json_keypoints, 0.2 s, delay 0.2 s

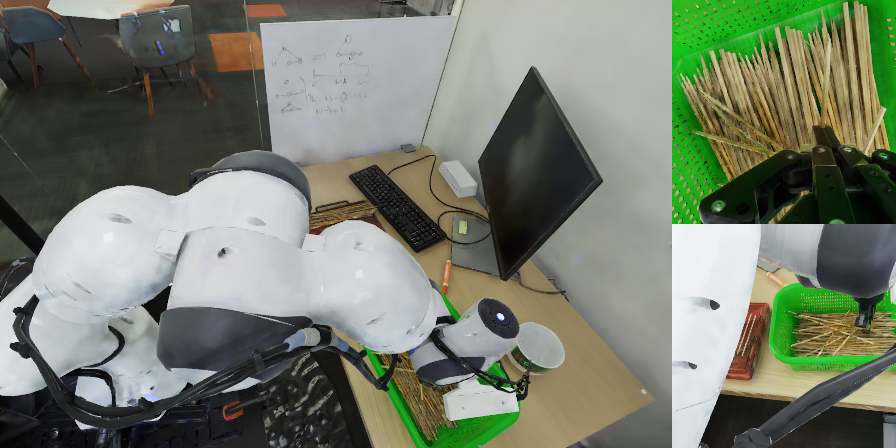R 591 -193 71, -1 -1 -100, -98 20 1, 3. Camera 249 -327 875, 25 62 -74, 95 -31 6
{"arm": {"points": [592.3, -191.8, 191.2, 602.4, -195.5, 71.1, 580.1, -191.0, 71.2]}}

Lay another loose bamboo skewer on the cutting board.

{"arm": {"points": [592.7, -190.1, 219.8, 601.9, -193.2, 99.8, 582.4, -188.5, 99.9]}}
